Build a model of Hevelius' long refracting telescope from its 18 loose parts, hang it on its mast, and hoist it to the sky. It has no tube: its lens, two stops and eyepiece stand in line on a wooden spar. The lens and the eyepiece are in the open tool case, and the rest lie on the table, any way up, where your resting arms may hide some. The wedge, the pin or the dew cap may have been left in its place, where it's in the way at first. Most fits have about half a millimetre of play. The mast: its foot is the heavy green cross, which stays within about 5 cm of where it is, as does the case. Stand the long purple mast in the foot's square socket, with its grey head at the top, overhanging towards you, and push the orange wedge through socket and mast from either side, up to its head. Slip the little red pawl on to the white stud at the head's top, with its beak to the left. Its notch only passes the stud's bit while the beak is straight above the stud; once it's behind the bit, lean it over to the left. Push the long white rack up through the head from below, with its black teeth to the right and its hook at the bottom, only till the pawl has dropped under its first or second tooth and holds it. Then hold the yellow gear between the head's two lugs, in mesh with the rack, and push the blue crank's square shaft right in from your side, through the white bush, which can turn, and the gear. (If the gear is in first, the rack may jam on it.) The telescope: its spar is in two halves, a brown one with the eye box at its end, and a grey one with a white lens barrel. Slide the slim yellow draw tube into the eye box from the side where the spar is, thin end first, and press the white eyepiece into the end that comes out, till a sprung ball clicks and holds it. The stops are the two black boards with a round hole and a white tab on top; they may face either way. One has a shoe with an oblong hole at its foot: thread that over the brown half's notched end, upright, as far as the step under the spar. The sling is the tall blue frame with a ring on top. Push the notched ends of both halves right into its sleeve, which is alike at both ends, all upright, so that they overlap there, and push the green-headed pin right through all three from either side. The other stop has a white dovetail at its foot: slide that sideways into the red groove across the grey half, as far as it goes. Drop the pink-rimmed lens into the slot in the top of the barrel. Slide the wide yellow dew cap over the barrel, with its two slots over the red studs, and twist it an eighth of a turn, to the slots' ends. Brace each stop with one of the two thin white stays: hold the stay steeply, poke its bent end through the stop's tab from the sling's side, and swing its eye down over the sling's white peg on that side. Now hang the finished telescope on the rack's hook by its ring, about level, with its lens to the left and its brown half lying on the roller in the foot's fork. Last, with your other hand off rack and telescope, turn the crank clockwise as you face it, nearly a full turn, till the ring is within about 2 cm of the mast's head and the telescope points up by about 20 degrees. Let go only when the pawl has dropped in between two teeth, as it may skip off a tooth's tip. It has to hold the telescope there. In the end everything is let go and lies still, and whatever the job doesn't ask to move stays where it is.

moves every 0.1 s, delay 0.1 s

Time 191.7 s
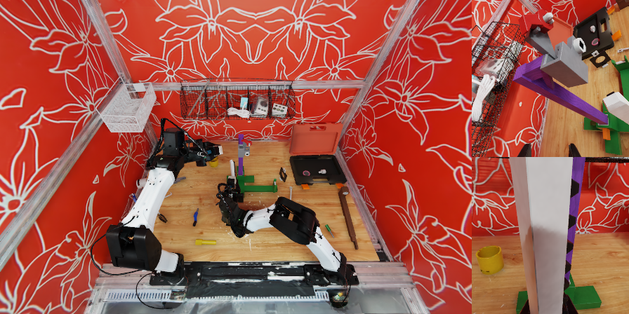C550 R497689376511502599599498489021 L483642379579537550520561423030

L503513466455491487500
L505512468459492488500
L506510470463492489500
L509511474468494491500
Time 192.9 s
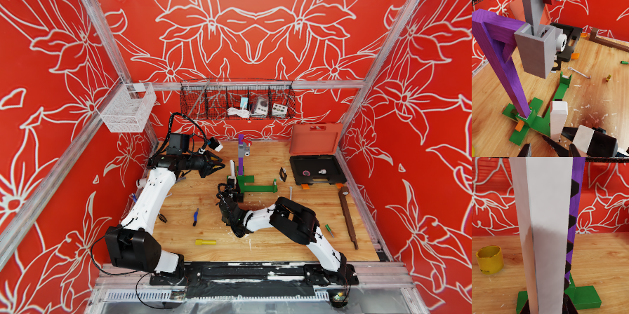C550 R497689376511502599599498489021 L486649369580549536541501409030

L501499493
L501499495
L501501497
L500503499
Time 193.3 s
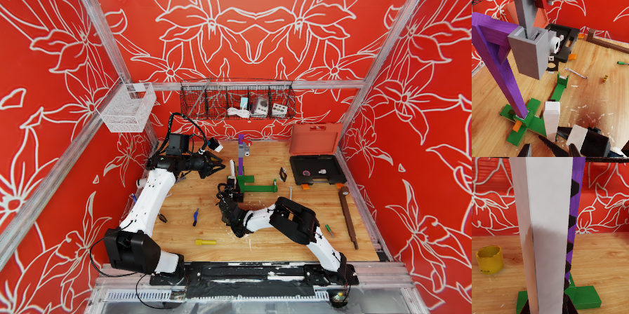C550 R497689376511502599599498489021 L487648367580548535540500408030

L500503499
L500503500
L500503500
L500502500
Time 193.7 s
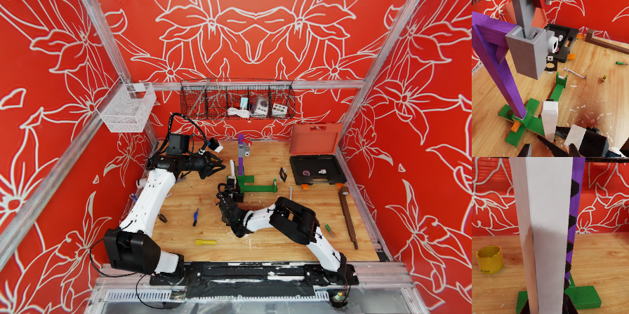C550 R497689376511502599599498489021 L487648367580549534539500408030

hold
hold
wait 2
L505503503
L510506505
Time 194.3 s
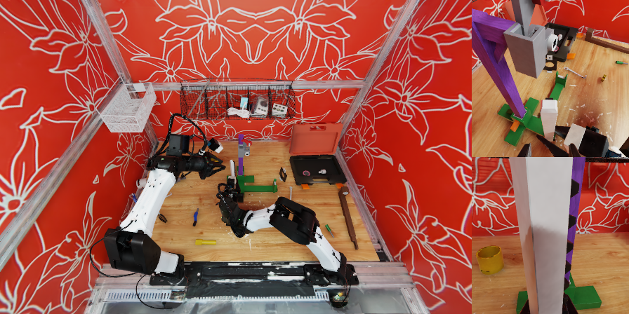C550 R497689376511502599599498489021 L487649367581549534539499408030

L515509508
L515509512
L510508514501497500500
L508509517501496500500
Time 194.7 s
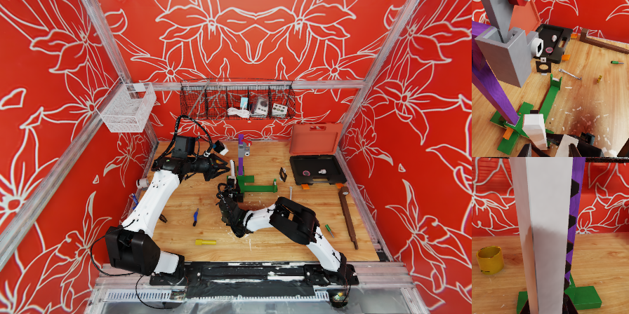C550 R497689376511502599599498489021 L493651366582548531535500406030

L507510517500495500500
L508510516500496501500
L506509515499496501500
L507508515500496501500
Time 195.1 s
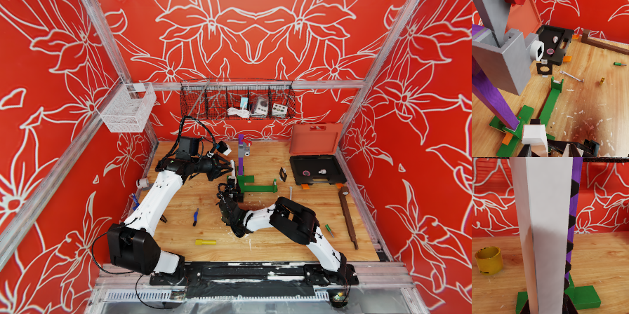C550 R498689377512502599599499488021 L495652367582548532536501407030

L508509516500496500500
R498500499 L509510515500497500500
R497500498 L508510515
R495500497 L506509513
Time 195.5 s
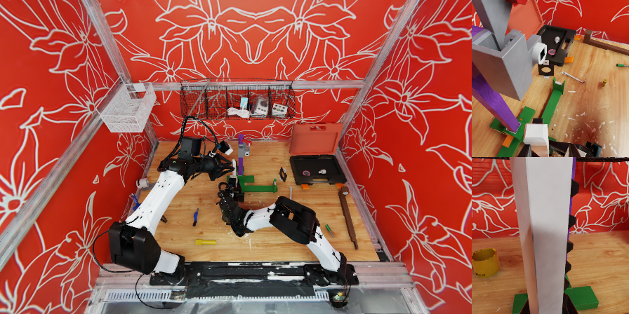C550 R499689377514502599599500486021 L496653368581548533537501407030

R495500497499497498490 L505508512
R494500497499497499490 L505507511
R495500497499497499490 L505507511
R495500497500497499490 L505507511
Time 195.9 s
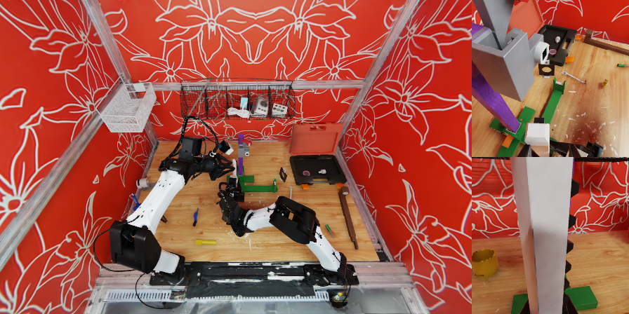C550 R499689377514502599599499486021 L496653369581548533538500407030

R495499498500497499490 L504506510
R495499498 L503505507
R495499498 L502505504
R507499503500503502490 L497500500
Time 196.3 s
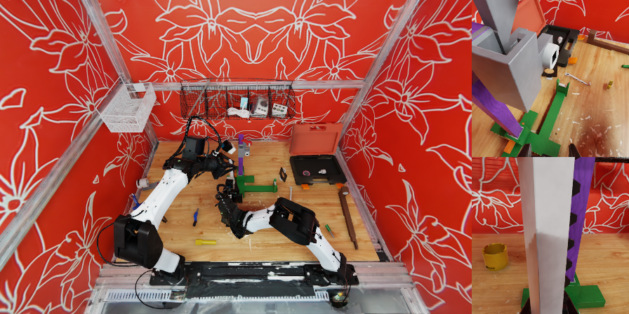C550 R493689374504503600600495497021 L499657372581548533537500407030

R517498508501508503490 L494494499
R519498510501509503490 L495494498
R516498508501508503490 L496494498
R511498504501505503490 L496494497
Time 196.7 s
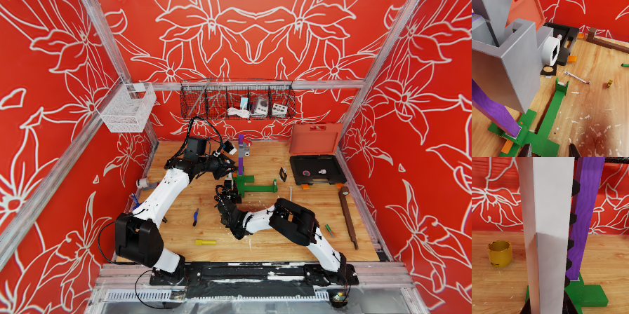C550 R495689375507503600600495493021 L499657372581549533538500408030

R506498501501503503490 L497494497
R503498500501502503490 L497496497
L498499498
hold
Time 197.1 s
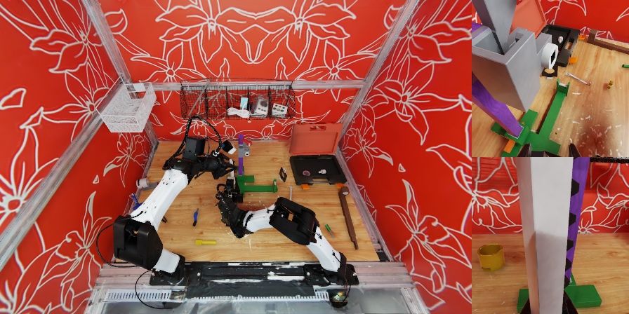C550 R497689376511503599599497489021 L498655371581548534539501408030

hold
hold
hold
L501500500500500500470
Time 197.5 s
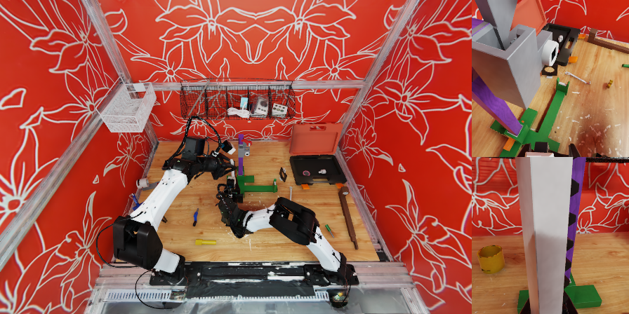C550 R497689376511502599599498489021 L498655371581548534539501408030

L501500500500500500470
L502500499500501500484
L502500499500501500485
L502500499500501500485
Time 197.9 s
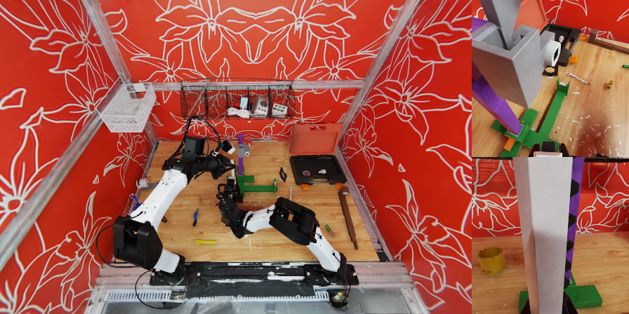C550 R497688376511502599599499489021 L497655371581548535539500408016

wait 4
R499501500499499499519
R499501500499499499519
R500501500499499499516
L500499502
L501498502
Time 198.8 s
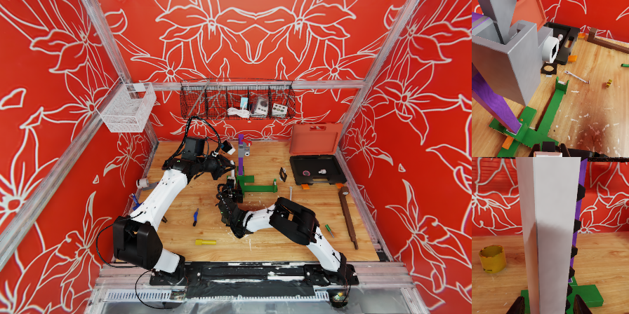C550 R496689376510503599600498490038 L497656371580549534539499408016

L501498502
L501498502
R501498500 L500498503
R501498500 L500498502
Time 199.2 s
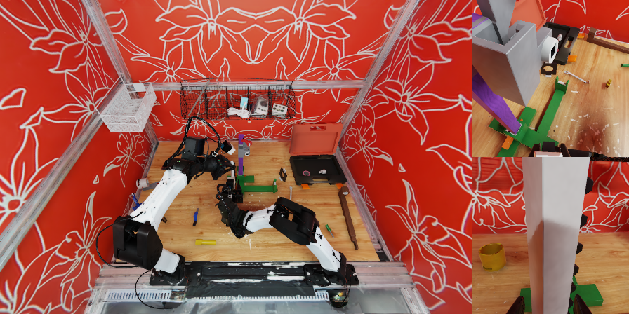C550 R497689376510503599599497491038 L497656371581549534539499408016

R501497500 L501498502
R501497500 L501498502
R500497500 L500498502
L500498502
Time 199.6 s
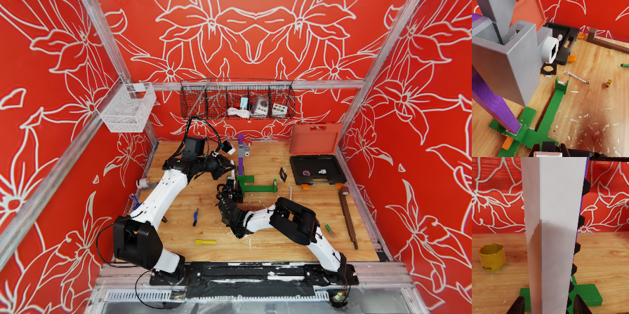C550 R497689376510503599600497491038 L497656371581549534539500408016

L500498501
hold
hold
hold
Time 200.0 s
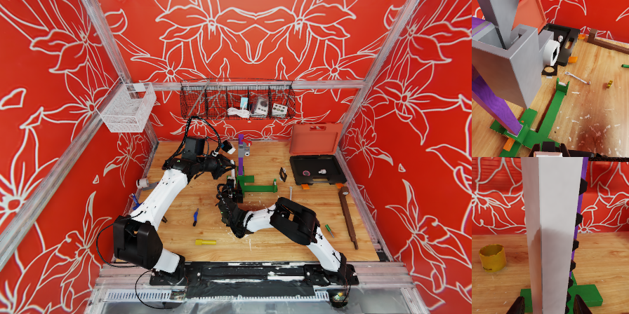C550 R497689376510503599600498491038 L498655371581548534539500408016

hold
R501500500501497500500 L499500500500503501490
R501501500502494500500 L498500501500506501490
R500501498502491501500 L499501500500509502490
R498498497503489502500 L497505497498510503490
R495494496504487503500 L497507494497511503490
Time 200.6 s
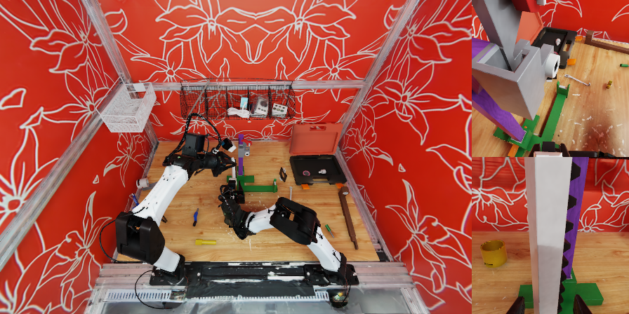C550 R498691375503503600600497497038 L498653373583547530532504405016

R494492496505486503500 L498508492497512503490
R494493496505486503500 L498508491497513503490
R494493495504486503500 L498508491497513503490
R494493496504490503500 L497508490496509502490
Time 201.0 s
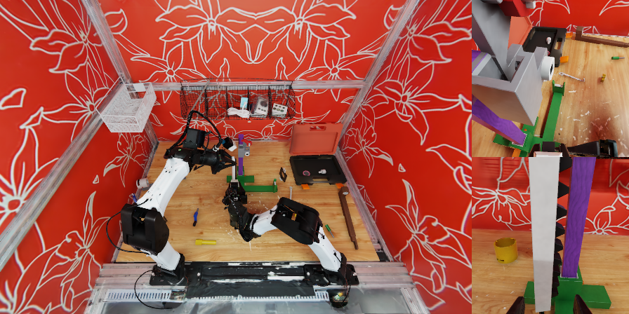C550 R498692374491502600600498509038 L499653374585549521520506402016

R494491498503493503500 L496508489495506501490
R495492499503496502500 L496508489494503501490
R497494499502498501500 L497506492495502501490
R499495499 L497505494495501501490
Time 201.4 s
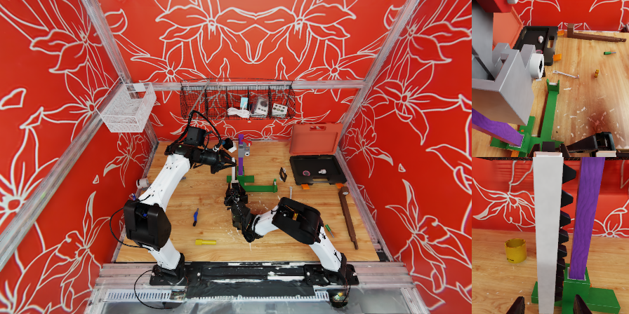C550 R496691374486500599599499514038 L499654373585550517516506401016

R499495499 L497505495495500500490
R499496499 L497505496496500500490
R500497500 L498504497497500500490
L499504497
